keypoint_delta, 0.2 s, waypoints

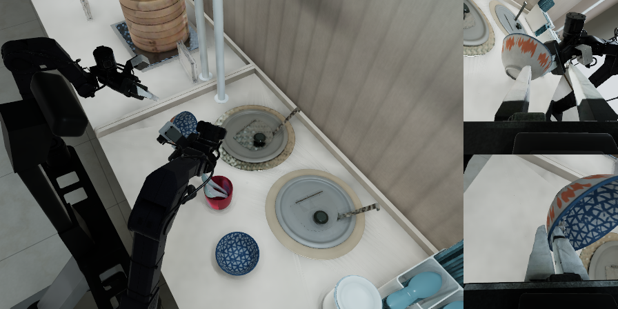R -172 769 575, -55 50 68, 66 -25 71, 5. L -244 695 696, 86 3 -50, -27 -80 -53, 43. Camera 920, 0 82 57, 100 1 0

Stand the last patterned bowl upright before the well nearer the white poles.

R477489494551562472535559469 L514505524459528458487490468
